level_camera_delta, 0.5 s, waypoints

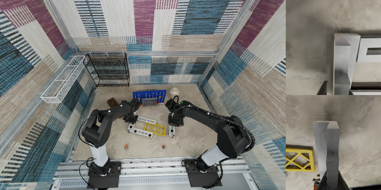R 218 728 297, 2 100 -4, 98 -3 -18, 10. L -103 770 340, -2 100 -2, 96 1 -28, 25. Camera 799, -1 77 63, 100 1 0

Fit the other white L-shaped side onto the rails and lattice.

R475510465504512503490 L504504506502501498499
